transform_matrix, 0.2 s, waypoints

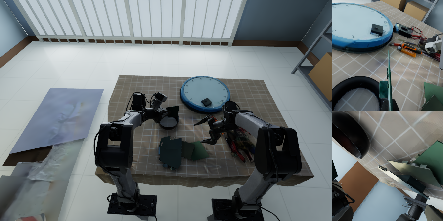R 326 -78 112, 6 78 -62, -72 -40 -57, 88. L 417 92 155, 41 -82 -40, -80 -54 26, 3. Camera -108 71 824, 63 4 -78, 5 -100 -1
right matrix: 0.691 -0.721 0.061 0.326 -0.483 -0.398 0.780 -0.078 -0.538 -0.568 -0.623 0.112; gripper: 0.088
left matrix: 0.427 -0.804 0.414 0.417 -0.219 -0.536 -0.816 0.092 0.878 0.257 -0.405 0.155; gripper: 0.003

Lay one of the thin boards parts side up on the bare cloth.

right matrix: 0.962 -0.268 0.058 0.306 -0.172 -0.427 0.888 -0.037 -0.213 -0.864 -0.456 0.112
left matrix: -0.004 -0.798 0.602 0.451 -0.513 -0.516 -0.686 0.161 0.859 -0.311 -0.407 0.154; gripper: 0.000
